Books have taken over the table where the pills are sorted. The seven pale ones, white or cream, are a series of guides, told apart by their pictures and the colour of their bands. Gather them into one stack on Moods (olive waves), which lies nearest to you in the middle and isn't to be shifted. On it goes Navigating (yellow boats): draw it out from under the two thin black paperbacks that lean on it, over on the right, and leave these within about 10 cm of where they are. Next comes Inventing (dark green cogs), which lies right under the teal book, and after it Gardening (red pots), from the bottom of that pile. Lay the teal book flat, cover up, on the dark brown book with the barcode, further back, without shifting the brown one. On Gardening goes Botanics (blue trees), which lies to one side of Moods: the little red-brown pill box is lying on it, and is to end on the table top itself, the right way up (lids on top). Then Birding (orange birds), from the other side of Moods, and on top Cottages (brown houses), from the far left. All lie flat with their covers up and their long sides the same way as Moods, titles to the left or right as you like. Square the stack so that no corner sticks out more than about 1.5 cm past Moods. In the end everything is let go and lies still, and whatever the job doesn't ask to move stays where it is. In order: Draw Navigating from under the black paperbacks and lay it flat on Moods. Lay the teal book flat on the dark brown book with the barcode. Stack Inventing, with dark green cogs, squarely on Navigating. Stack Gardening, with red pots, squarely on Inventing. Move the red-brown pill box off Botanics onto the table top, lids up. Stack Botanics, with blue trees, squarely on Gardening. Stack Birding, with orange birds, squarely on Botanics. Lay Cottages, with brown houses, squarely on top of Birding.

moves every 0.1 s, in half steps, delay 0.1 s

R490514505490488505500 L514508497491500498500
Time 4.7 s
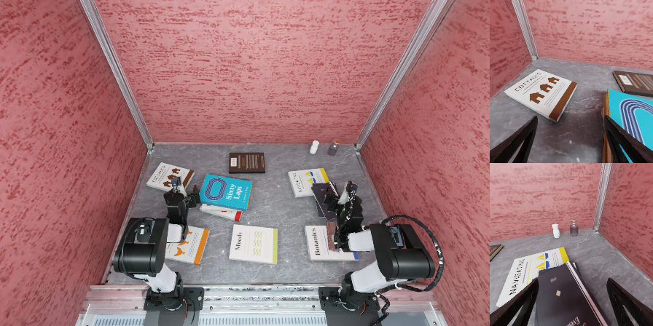C551 R603706380518520596598504481091 L437710384487531594598492516092

R479528511481478509500 L527516492481500494500
R477526522475468515500 L562498494477506490500
R476510535474462520500 L586468503478508488500
R479490543478460524500 L617434515484512485492
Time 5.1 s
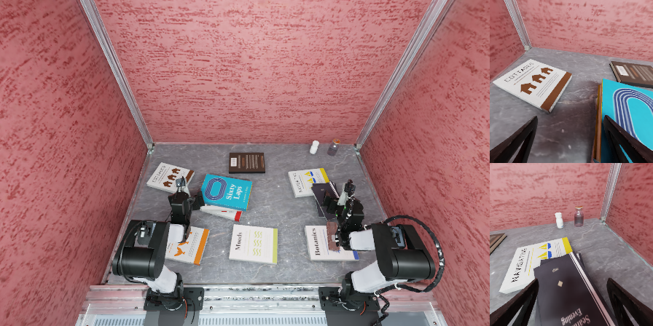C551 R601712380509531595599506488091 L443713383492541591599490513092

R476488541478458524500 L632426516484514482492
R476496535476456524500 L645442514481518480490
R476502532474456522500 L651454513478520477494
R476508532471454522496 L655476515475522477492
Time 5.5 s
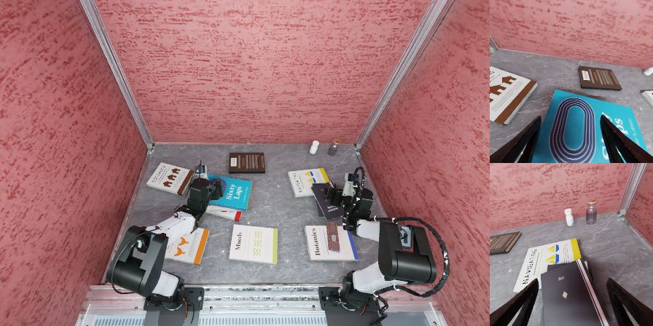C551 R601709387490540591598517503091 L468700387509544589598480500080

R474514528470454521496 L662496516472526477495
R476514524468454523500 L666514511469528477492
R477514519470456524500 L669514508469532477494
R478514518470456524500 L669506511472532474492
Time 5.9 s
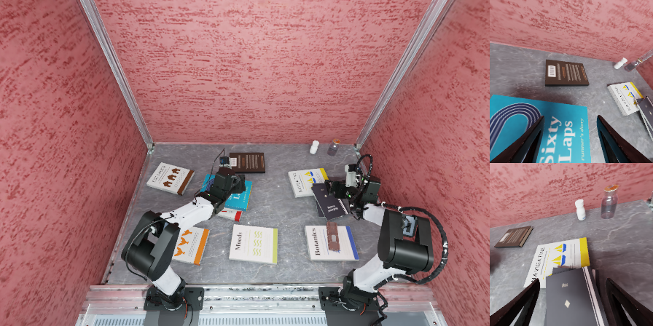C551 R601709395467549580593531519088 L499699391530554579593467486069

R478514515470456524500 L670498512475532474494
R477514517470456524500 L663500514476530476493
R478514515471456525500 L659504513479528478495
R481516521473458524495 L641518512484522482495
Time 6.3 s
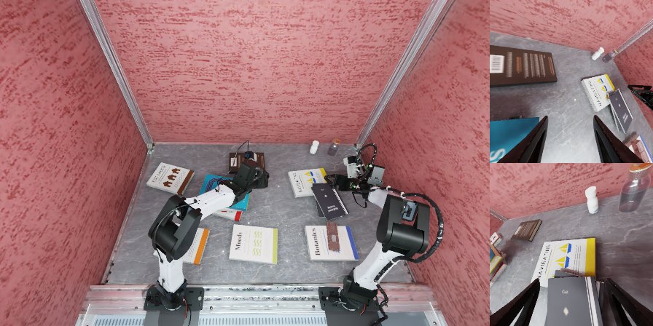C551 R601710401451554568586541529088 L522700394547557568587456478061

R484520523474460525495 L625530512488518484500
R487526526481468521500 L605542510491512489500
R488528525485476516500 L593546512494510492500
R488532513491482513500 L587542512497508492500
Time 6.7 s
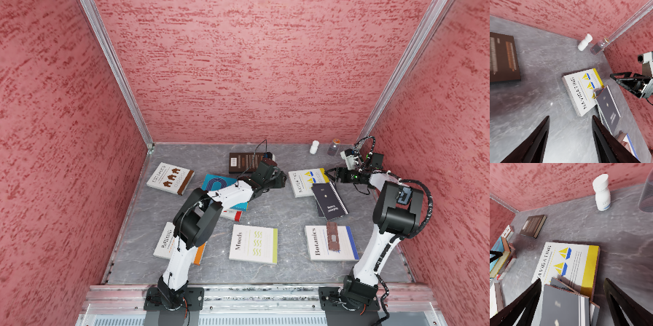C551 R601714409438556555578550538083 L541708396556559559582449474058

R489528512496488510500 L586538513500508489500
R486526503498490509500 L581534515502506489500
R486522501499492507500 L580532516504506487500
R489516500502494507500 L562530516505504488500
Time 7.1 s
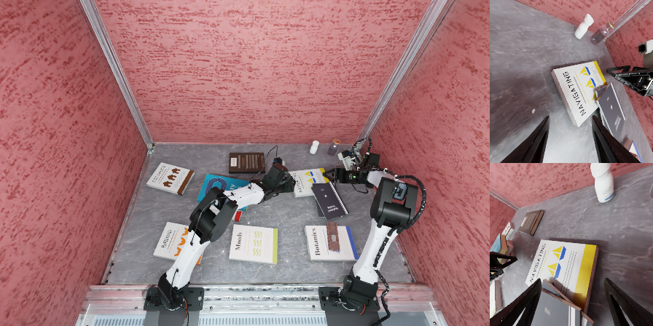C551 R601720411435557550576553538083 L553719397558560554580447473058

R490514502503494506500 L544526514507504490500
R490514499502494507500 L526520510507502493500
R487520493499494507500 L517512511505502494500
R486518492498494509500 L516496509505502494500
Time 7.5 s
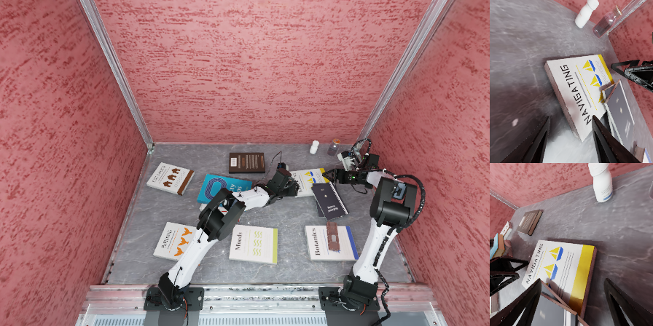C551 R602721411435556551576552539083 L558727398559561553580446473058

R487514491498494509500 L516488509505502494500
R487512491498494509500 L516482509507502493500
R485512489498494509500 L516482509507502493500
R485512489498494509500 L514484508505502494500
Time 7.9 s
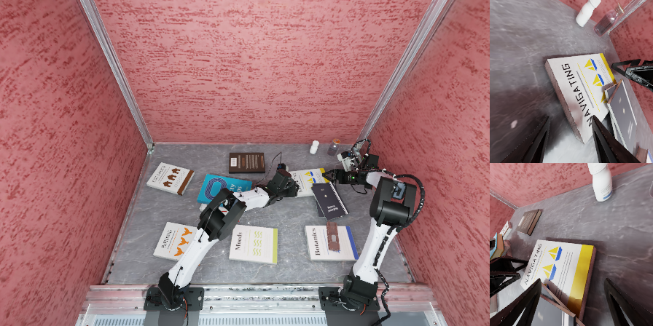C551 R602722412435556551576552539083 L558728398559560553579446473058

R485512489498494509500 L514486508505502494500
R487510491496494507500 L512488505504500496500
R491506492497496503500 L509490502
R494502495 L506494500
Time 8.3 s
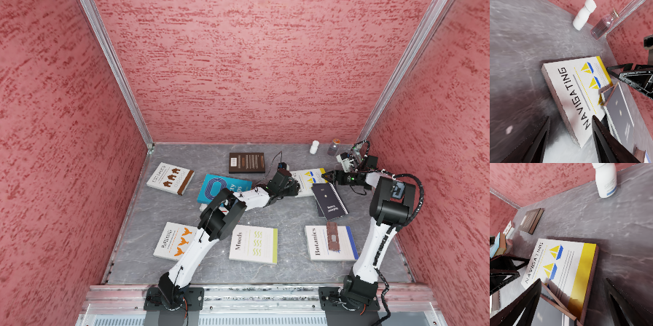C551 R601723411433555550574555540083 L559727399561558554578445472058

R496498496 L503496500
R497498497
R497498497
hold
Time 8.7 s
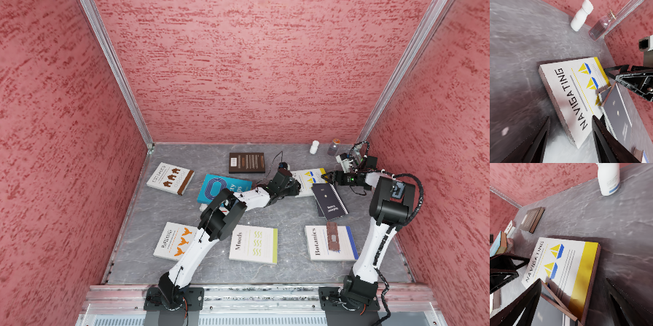C551 R600724410432555549573555540083 L560726399561557554578444471058

hold
R501496501
R501496501
R501496501
R503496503
R503496503
R502502504503502500500 L504512501503500500500
R500506506 L510524501
R497512506 L513534498
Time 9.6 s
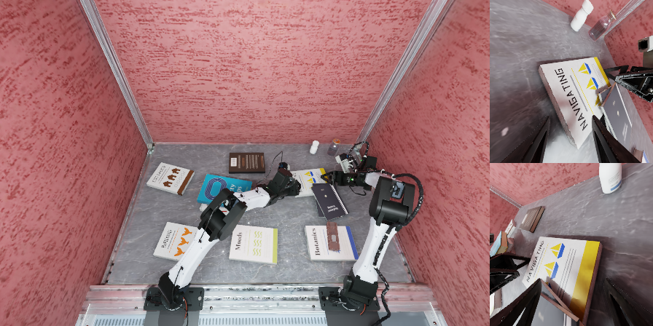C551 R600724410432555548573556540083 L560726399562557554578444471058

R495516506 L513538495
R490518505 L511540494
R487522505 L510550493496500504500
R486520503 L508554491493500507500
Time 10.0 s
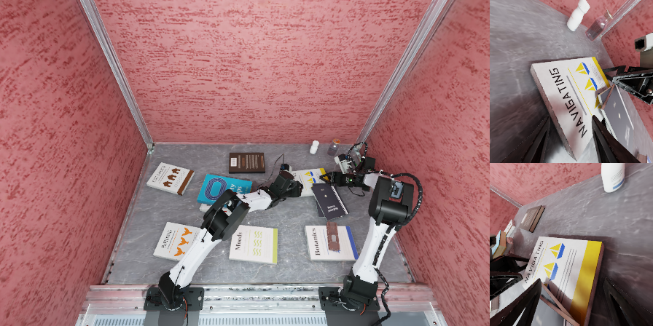C551 R599725410431554549573555541083 L563728399564553556576443468058

R485518502 L507558487491500510500
R483518498 L509556484491500510500
R476518491493502502500 L512556481491502510500
R464518480488496508500 L523554469492508503500
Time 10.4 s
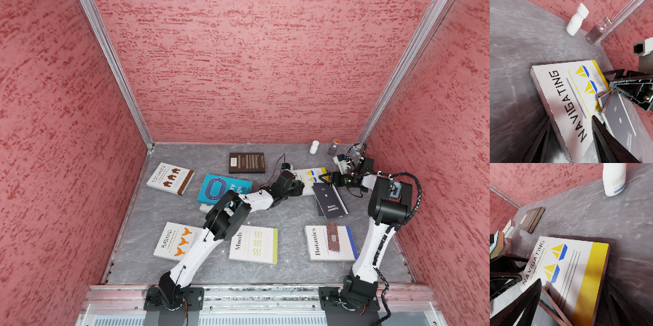C551 R598726411432553551573553543083 L565728401562552558576443469057

R449516470482490514500 L532554456494516497500
R432514462480484519500 L546548444495522493500
R415510454476480527500 L561542434498528487500
R414502451474480528500 L558506434495530490500
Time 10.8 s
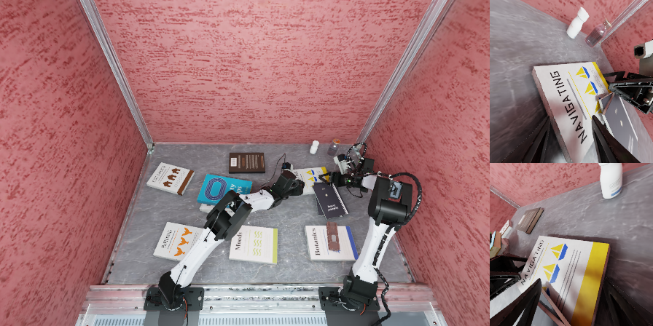C551 R599726412434553553575551543083 L565728403562550560576443469057

R413494450471482528500 L554470433493530493500
R388482489474476528500 L527452479494524495500
R361468530477472528500 L505436527497518494500
R345470556480468528500 L491436554498514493500
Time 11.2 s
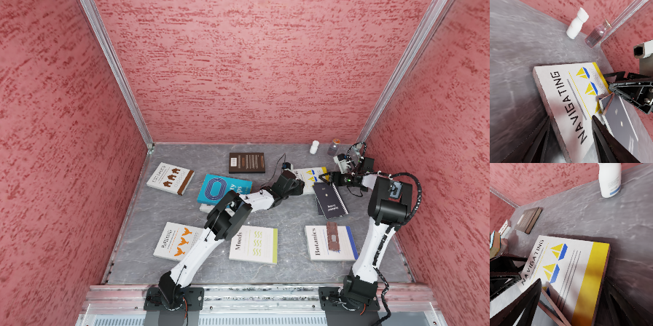C551 R598725413434555551575552542083 L565728403562552559577443469057

R343474565486466528500 L485436576505510488500
R364482541487468526500 L503436562511512483500
R388486522487472526500 L528434534515516481500
R414486497488478525500 L552432499515522481500
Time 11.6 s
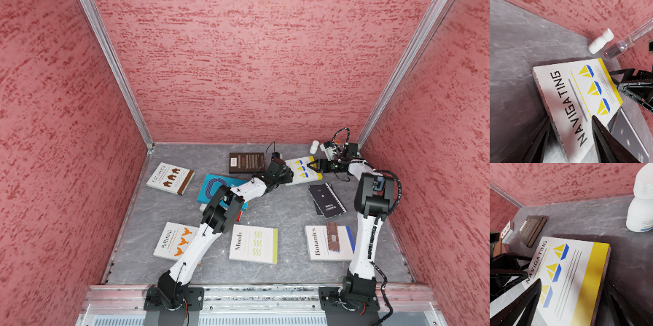C551 R586723429429554546571551548083 L553728418556557561580445478057

R428486480490480523500 L566430479515524481500
R451494477488488519500 L554454474509520487500
R475506480486494515500 L540478474502518491500
R495508485486498509500 L522488482501514496500
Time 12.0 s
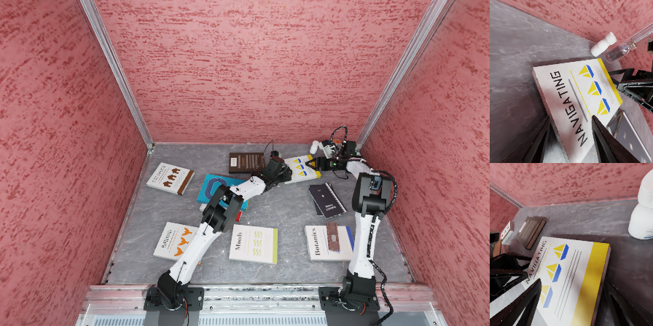C551 R585723430429554545570552548083 L553728419555557561581445478057

R515508489489502503500 L505496488500508500500
R524500489491500495500 L491486486499508501500
R534492490497496486500 L475476483499508501500
R536488490499494475492 L465460482499508501500
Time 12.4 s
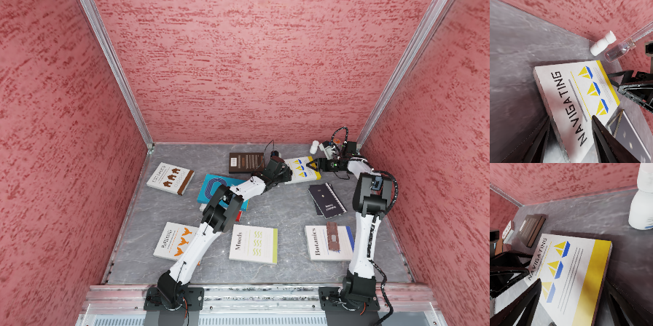C551 R586723428429556542570555546083 L553728419556557560580445477057

R541492488503494464492 L461444480497506500500
R531504490504496466493 L469456493
R518508492504498471500 L478468504504500498500
R510506495505500480500 L487486502
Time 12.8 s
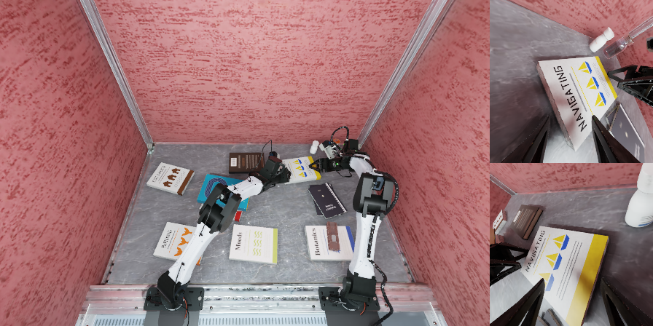C551 R589723426433564539573547549074 L550727416557558558580444477057

R505508494502502489500 L494500497501502501500
R503496500505502491500 L496498499
R505482510508502491500 L496496499
R505482510508502491500 L496494499
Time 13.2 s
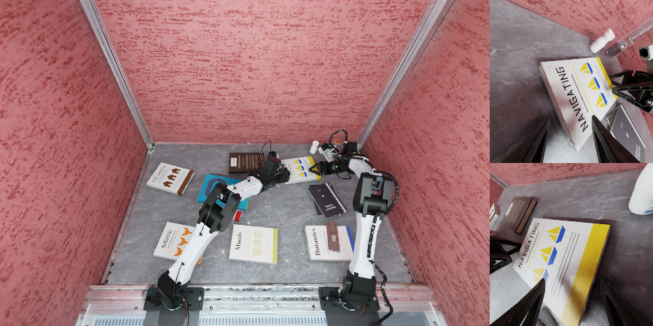C551 R589727424435566537574546549073 L550727416557558558580444477057

R506482508508504491500 L496494499
R507482510507504493500 L496494499
R509482508507504493500 L496494499
R507482510505504494500 L496494499
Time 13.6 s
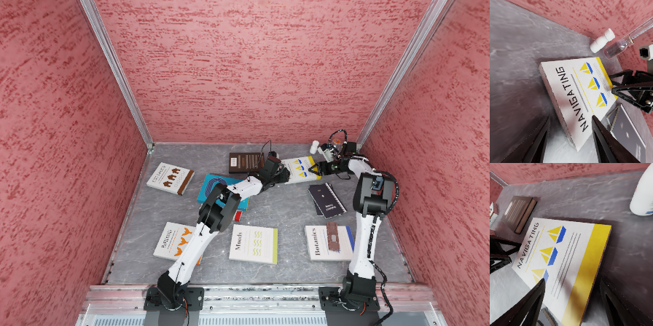C551 R588727424436567538575544549073 L550727416557558558580445476057

R506482508504502496500 L496496499
R503486506 L496496499
R502490504 L494496500
R500494503 L496494502
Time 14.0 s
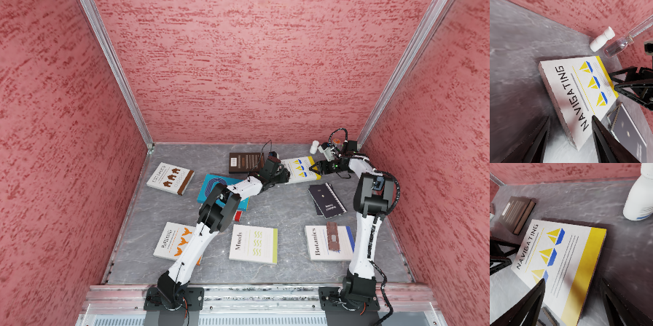C551 R589726425438568540576541549073 L550728416558558557580445476057

R500494503 L497490503
R500494503 L497488503
R500494503 L499488501
R500496503 L499488501
L500490500
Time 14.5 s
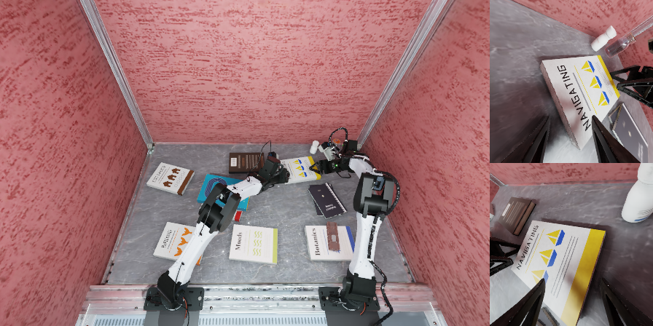C551 R589725426438568540577541550073 L549728416557559557580445476057

L500490500
R498506496 L500490500
R500506497 L501494501
R500506497
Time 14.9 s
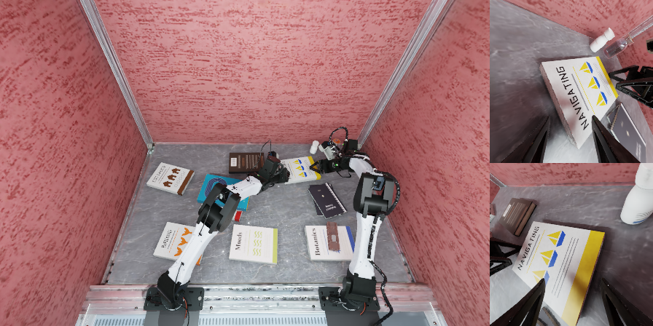C551 R589724426438568540577541550073 L549727416558558558580445476057

R500504497
R500504497
R500512503503504500500 L504510501501504499500
R502520510506510500500 L507518504503508497500
R499528504504508501500 L509530502503506497500
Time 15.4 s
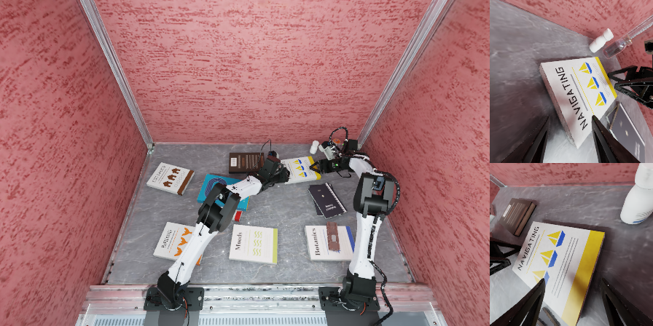C551 R589725426438567541577541549073 L549726416558558557579445475057

R494526503 L509542502
R489518503 L514558499499502501500
R484524499 L517574494
R481526494497502497500 L521582492495502506500
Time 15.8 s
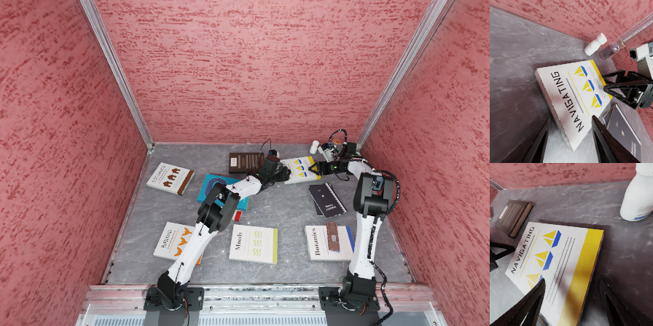C551 R589728426438566544578541548073 L550725417560555558578443473057

R478528491 L524578492495502506500
R478528485494502497500 L528558499
R478528483491502498500 L531554496
R472528474489496503500 L538554486497506500500
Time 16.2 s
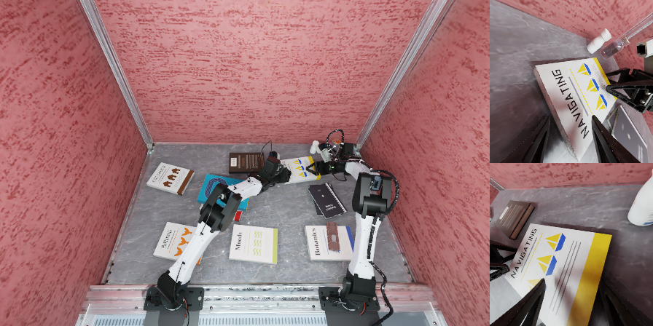C551 R586728427439565545578539549073 L552728418561554558578443472057

R459528468486490509500 L539554476498510496500
R440524459484484515500 L551550465502516491500
R421520450480480519500 L567544456504522487500
R423512448478480521500 L563510458501522490500
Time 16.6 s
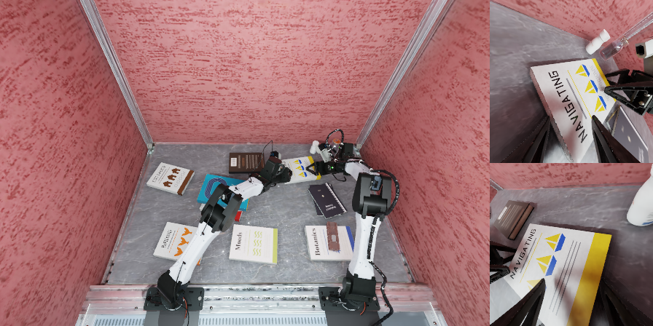C551 R586728427439565545578539549073 L553728419561554559577443472057

R423502445475480521500 L559478459497522492500
R420460445480480522500 L561422463501522490500
R419414450484478523500 L561366469505522486500
R419378450485478522500 L561334466506522484500
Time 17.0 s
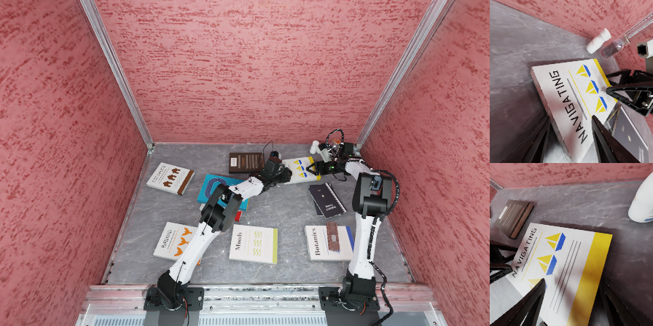C551 R586727425439567542578541547073 L552728418560556557579444473057

R419344458492478523500 L564302466510522480500
R422318472502480521500 L568266473519522474500
R425312478508482521500 L572246474526522469500
R406338457512484519500 L559264448530528468500
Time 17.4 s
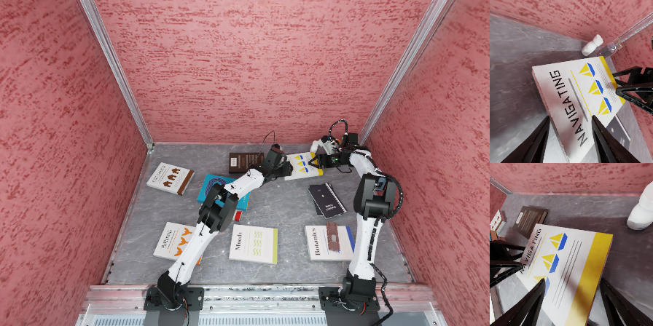C551 R585707425439567541578542546073 L552710418558559555580445475057

R388370430511488521500 L543292417531532466500
R368418390505490521500 L520344380528536469500
R360448377507490520500 L510376368528538469500
R361468373507492520500 L507402365528540469500
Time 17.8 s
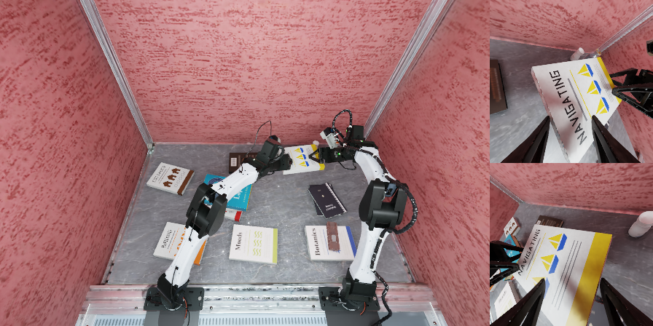C551 R577694411440566545579542544073 L543696405561558554578445472057

R367472375508494518500 L507408371528540469500
R372466380512496519500 L507408374530540468500
R376460384514496521500 L503406375530540468500
R379456386515498522500 L500408375528540466500
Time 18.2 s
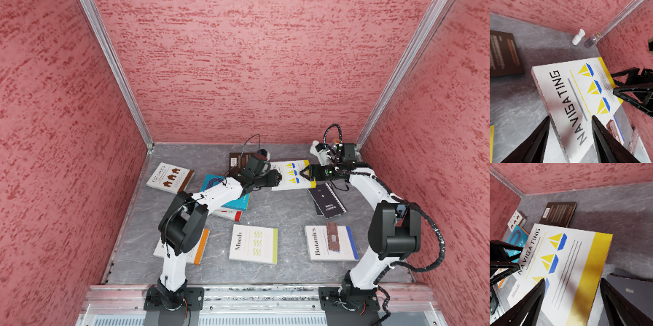C551 R564695389443568546582543538073 L530698385563560550577445468057

R383456390515498522500 L499412377527540468500
R386458393515502522500 L495424376521540471500
R389456396515506522500 L493432374519540474500
R392456398514508523500 L489440373516540474500
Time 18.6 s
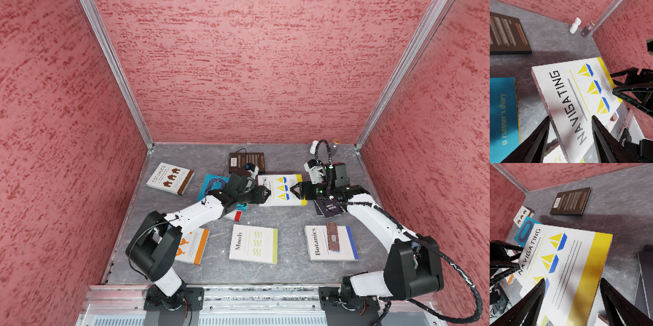C551 R553694371445567549583543535073 L519697369566559547575445464057

R395454401512512525500 L483446370513540477500
R394452403511514529500 L480454368509540478500
R395450404511518532500 L477462365506540481500
R390446404509518538500 L477466365506540481500
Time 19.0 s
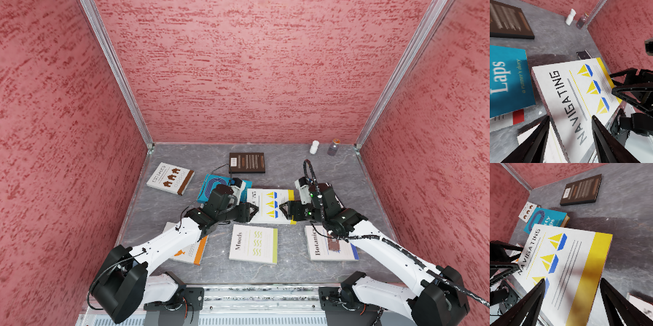C551 R541693351448566554585543530073 L507695351569557544573445458057

R384438402507518542500 L476468367505540480500
R380458417508510545500 L491480389510538477500
R381478432506504546500 L505490409512536475500
R398496463506500546500 L530506441512536475500
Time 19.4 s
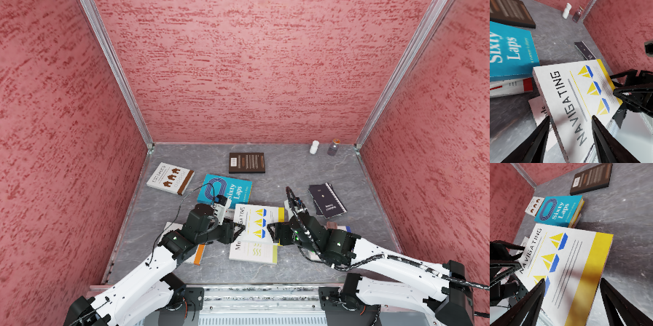C551 R529694332449565556586543527073 L495697334571555543570446454057

R403500484508496548500 L545510468513532474500
R412492504512494549500 L557504485516532471500
R414484511515492552500 L559494495520530469500
R416480512518492552500 L561490496520528469500
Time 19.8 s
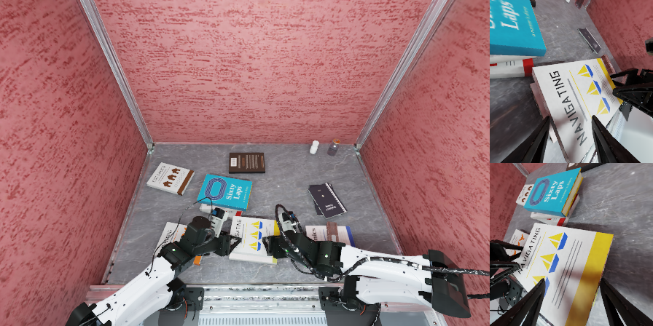C551 R527707327452568555587543524073 L493710330571558540570446454057

R416478512516492550500 L561488496520528469500
R418470512515492549500 L558482493517528470500
R423462510515492546500 L555476491516528471500
R428448507512490543500 L552464488513526474500
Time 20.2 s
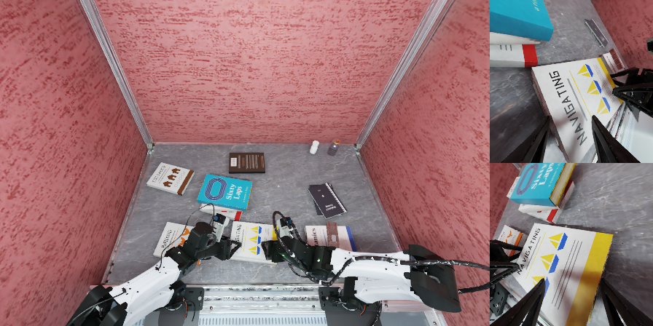C551 R527718327452568555587542524073 L492720329571559539571446455057

R432444503510490539500 L547460484508526477500
R452458505510494528500 L538468488505520483500
R471478506508498518500 L528480490502516489500
R493494507507500507500 L517492491500512494500
R514512505504504496500 L504506490496508502500
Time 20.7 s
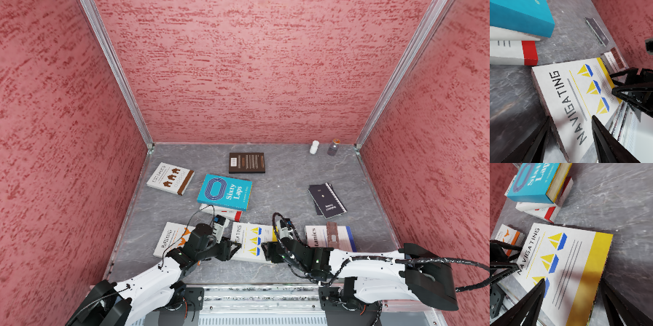C551 R527720327452569555588542524073 L493722329571558539570445454057

R527506503503502494500 L491502489493508502500
R540500501504502493500 L479498484489508503500
R533474503506502497500 L484472494494504500500
R520458508506504500500 L496446502499504499500
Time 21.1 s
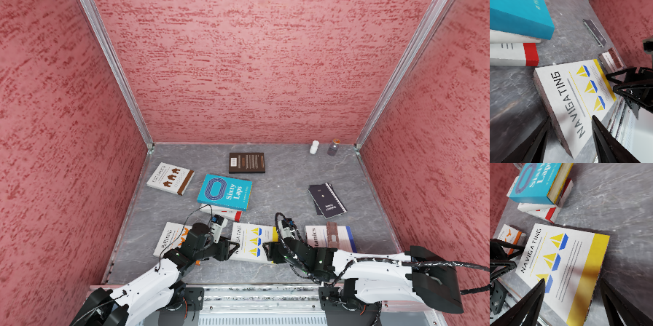C551 R529717327451568555587543524073 L491720329572557539569445453057

R512472508 L506456503
R503482511 L506478500494504503500
R502494510 L501508493489504506500
R503498511 L501516493489504506500
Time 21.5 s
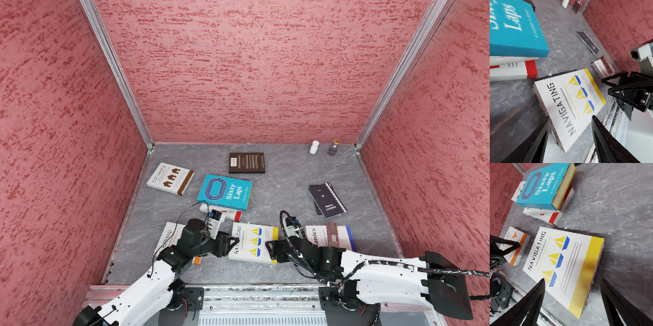C551 R530714326451567555587543524073 L491712330574553541567445450057

R500494511 L504510496490504505500
R499494513 L504506498493502505500
R498492511 L504504498494502503500
R498494511
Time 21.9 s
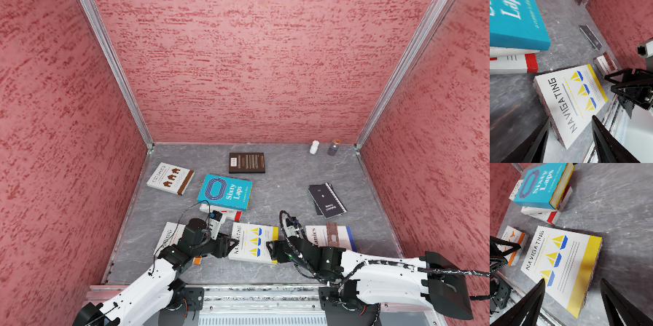C551 R531714326452568555587542524073 L490714330573557538568445452057

R498494509
R499496507
R497496506
R496496504
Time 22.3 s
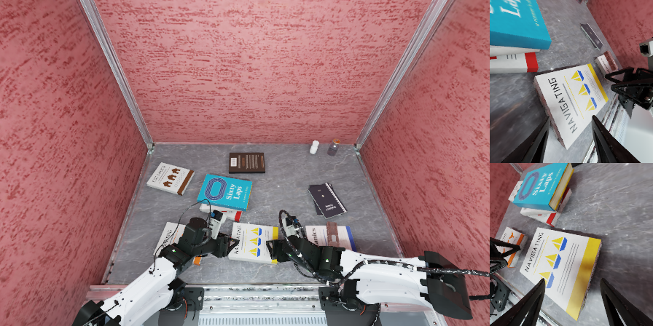C551 R531714327453568556588541524073 L490714330572557538569445453057

R497496503
hold
hold
hold
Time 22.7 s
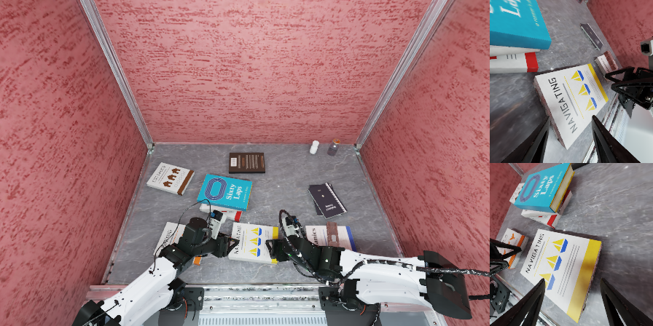C551 R531713328453567557588542524073 L490714330572557538569445453057

hold
R496490504499496499500 L493492505501504501500
R492482509497494497500 L486486509502510504500
R477466531499494499500 L470462538507508507500
R465462544497494497500 L456444563513506509500
R454474571496496496492 L439438596519502512500
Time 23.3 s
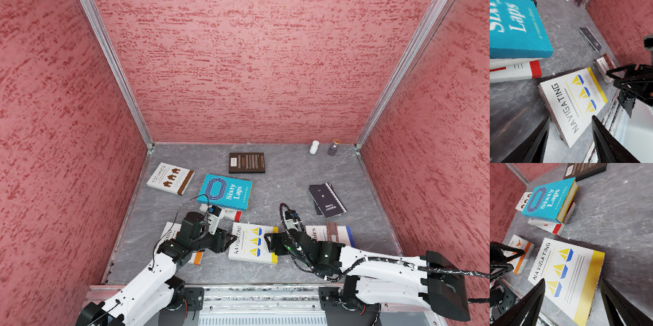C551 R527706334452564560587543523073 L487707337572557540569448450057

R443482592496496496492 L429442616523502516500
R439498605493496496491 L419462629523500516507
R433502609494496497494 L418474634525498517507
R430500606496496502492 L421490628525498515507
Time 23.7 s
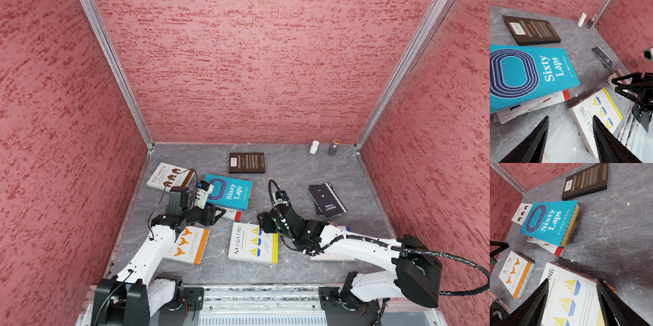C551 R521704351457566562590540519062 L475699357565558549575458450062

R429498604496496502495 L425498624523498513500
R435502595496496504494 L434510610523498510500
R439508588497496506500 L442520599520498508500
R453528560497496503500 L454534580517500505500
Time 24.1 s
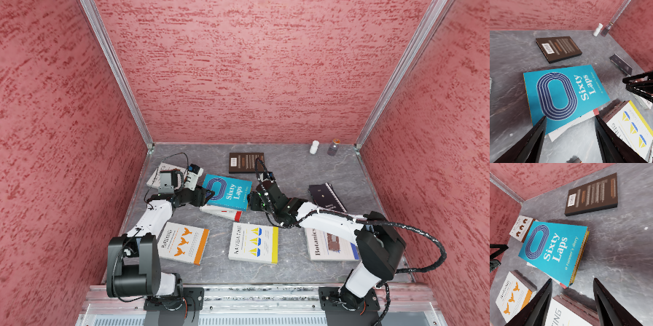C551 R511702371459566563590541516054 L463701376559558556580466450066

R461544540497496503500 L459542571514498502500
R472554515497494503500 L475546548510500501500
R480554504496494504500 L488548527508500500500
R487544496494494503500 L498538509504500498500
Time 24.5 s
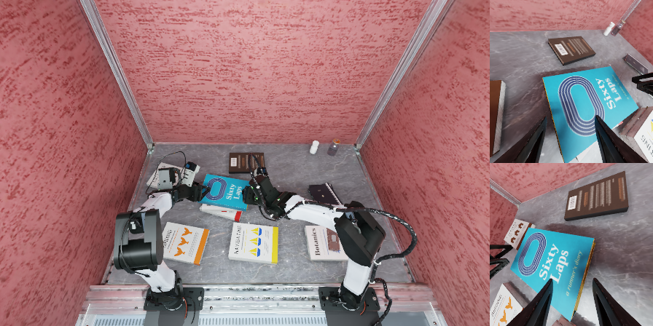C551 R506708378460566564590541515053 L458710386557558558581469451066

R494544489493494502500 L500538497
R498544485493494499500 L501534487
R499542483491494498500 L501528487
R501540482491494498500 L501520487
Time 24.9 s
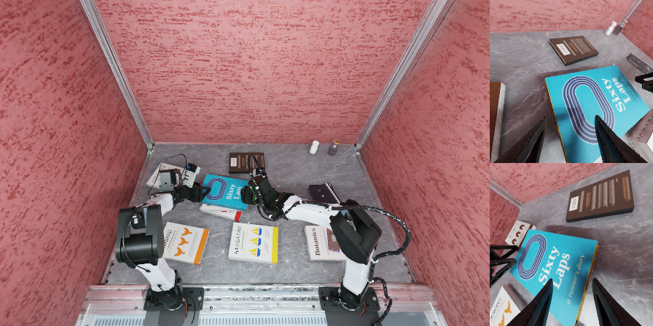C551 R505709380458564565589542516053 L457713387557557559581471450066

R501538482491494498500 L501516490
R501538482491494498500 L501518487494500497500
R502538480490494496500 L501520487493500496500
R502534483490496496500 L501518487493500496500
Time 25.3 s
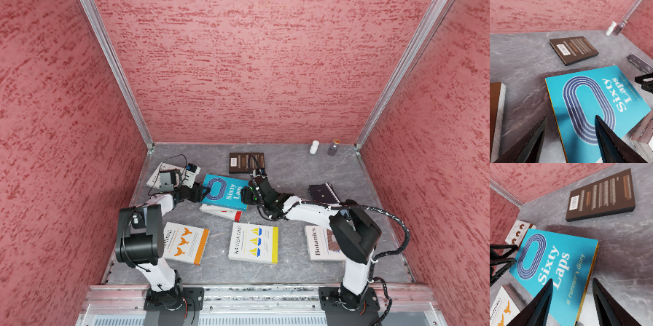C551 R505711379458564564589542516053 L457713387557556560581471449066

R501522487494496497500 L501514490
R500510492 L500506494
R500504494
hold
